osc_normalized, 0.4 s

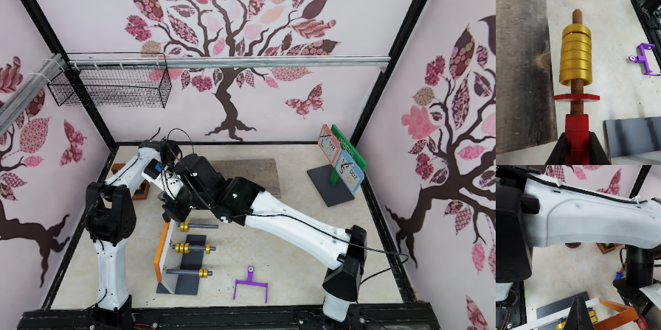R 230 155 342, 32 80 -50, 93 -37 -1, 0. L 370 101 133, -23 -70 -68, -97 13 20, 20. Camera -124 -51 889, 64 -2 -77, -2 -100 0

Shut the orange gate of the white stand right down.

[0.002, -0.001, -0.009, 0.000, 0.000, 0.000, 1.00, 0.000, 0.000, 0.000, 0.000, 0.000, 0.000, 1.00]
